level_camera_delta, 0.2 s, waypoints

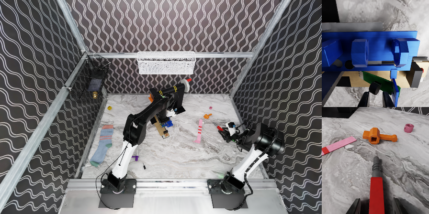R 454 888 492, -50 39 77, 84 0 54, 40. L 7 821 522, -1 100 3, 42 3 -90, 18. Camera 900, 0 78 63, 100 0 0

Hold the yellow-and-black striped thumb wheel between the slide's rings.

R500499502501500499499 L500500500500500500499
